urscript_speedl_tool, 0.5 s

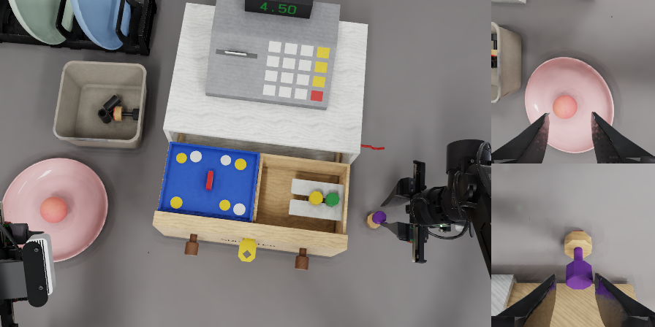R 268 844 145, -40 91 5, -11 1 -99, 32. L -293 706 74, 20 90 40, 5 40 -92, 32. Camera 907, 2 96 28, 100 -2 0

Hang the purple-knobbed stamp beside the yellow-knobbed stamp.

speedl(in_tool([0.002, 0.001, 0.017, 0.01, 0.00, 0.00]), a=5) # right
rq_move(255) # right
speedl(in_tool([0.000, 0.000, 0.000, 0.00, 0.00, 0.00]), a=5) # left
rq_move(160) # left
